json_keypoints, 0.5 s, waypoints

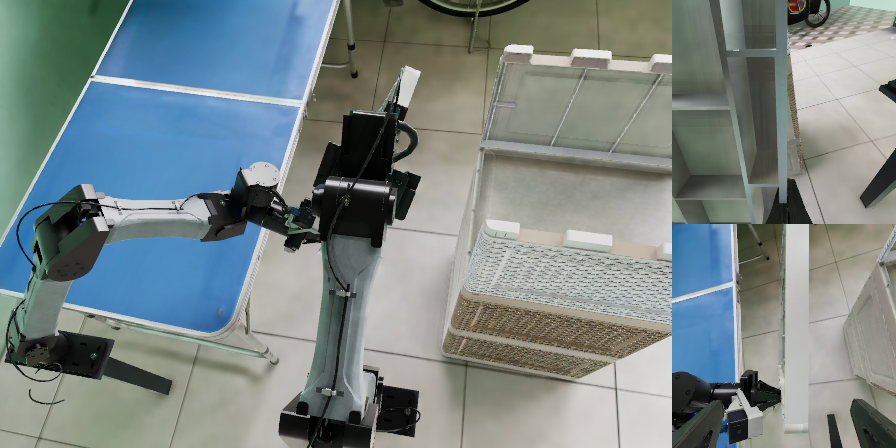R 300 -290 313, 62 11 -78, -15 -96 -25, 92. L 275 -228 100, -15 -94 -31, -97 20 -16, 2. Camera -91 -370 976, 41 15 -90, 17 -98 -9
{"right": {"points": [225.9, -302.2, 406.9, 308.3, -235.8, 327.3, 291.6, -343.2, 299.5]}, "left": {"points": [292.6, -115.0, 137.0, 264.2, -225.6, 98.4, 285.8, -230.1, 101.9]}}

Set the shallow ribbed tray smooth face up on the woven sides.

{"right": {"points": [247.1, -304.7, 369.3, 325.5, -241.5, 287.0, 310.2, -336.8, 260.3]}, "left": {"points": [293.0, -117.8, 153.5, 267.0, -229.9, 117.9, 286.2, -233.8, 121.9]}}
